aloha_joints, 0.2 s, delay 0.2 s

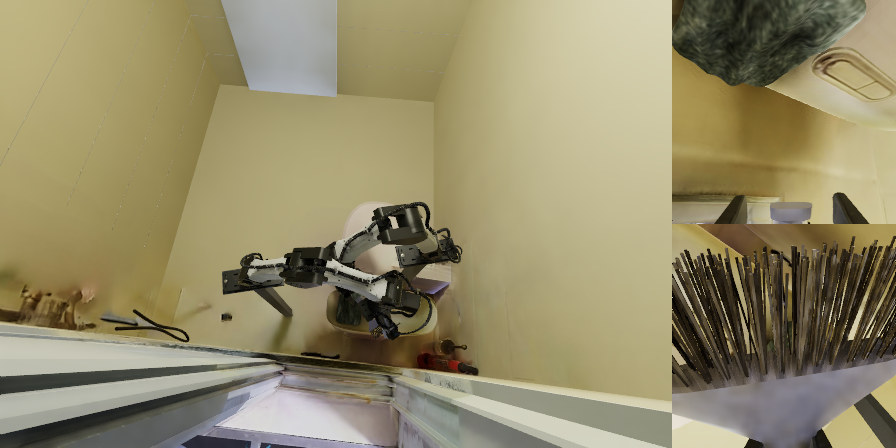R joints 69 133 105 -70 10 47, 172 67 28, 11 -19 -98, 37 -90 21, 21. L joints -86 116 63 -51 -37 62, 119 39 9, 59 24 -77, -43 90 -5, 44. Camera 296 -63 1189, -36 5 -93, 15 99 0
[-1.507, 2.024, 1.092, -0.892, -0.645, 1.090, 0.47, 1.208, 2.321, 1.841, -1.226, 0.167, 0.828, 0.22]

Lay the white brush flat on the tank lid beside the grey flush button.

[-1.507, 2.024, 1.086, -0.880, -0.653, 1.096, 0.42, 1.208, 2.321, 1.841, -1.226, 0.167, 0.828, 0.00]
